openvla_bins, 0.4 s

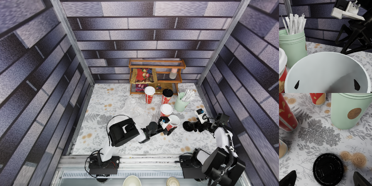R 407 213 835, -36 -5 93, 89 -33 33, 85. L 236 216 814, 91 -29 29, 41 71 -58, 79. Camera 899, 0 -64 -77

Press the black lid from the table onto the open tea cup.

135 155 151 127 130 128 231 128 128 128 128 128 128 206
